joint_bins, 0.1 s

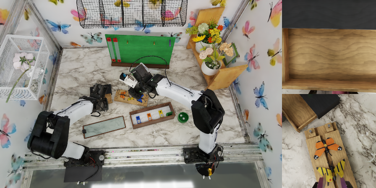R joints 41 112 85 -31 -9 -12, 333 59 105, 26 49 -83, 86 -50 -2, 30. L joints -19 88 40 -24 -11 -27, 289 245 16, 36 9 -93, 17 -99 -3, 33. Camera -91 16 901, 45 -1 -89, -3 -100 0

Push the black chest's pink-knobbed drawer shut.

128 128 127 129 128 128 78 130 133 133 128 128 130 92
